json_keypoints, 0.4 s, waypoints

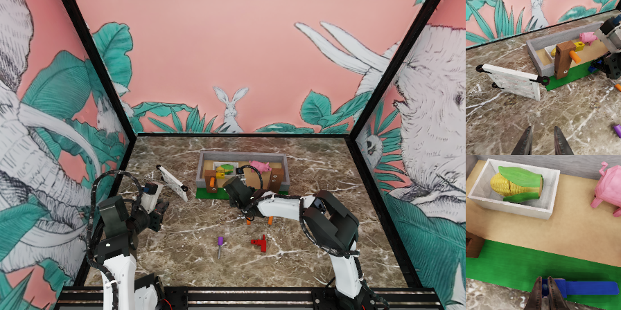R 383 32 47, 69 11 -72, 16 -99 0, 8. L 253 289 193, 79 -37 -49, -42 -91 0, 23. Camera -106 61 884, 64 0 -77, 1 -100 1
{"right": {"points": [300.7, 18.6, 132.7, 381.0, 45.3, 46.6, 385.5, 17.9, 46.7]}, "left": {"points": [158.1, 334.1, 251.9, 243.7, 270.0, 193.3, 262.0, 308.9, 193.2]}}

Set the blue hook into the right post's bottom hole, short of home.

{"right": {"points": [315.9, 20.9, 147.1, 407.6, 28.8, 69.5, 407.0, 8.8, 69.3]}, "left": {"points": [158.1, 334.0, 251.6, 243.4, 269.4, 193.0, 262.1, 309.3, 193.0]}}
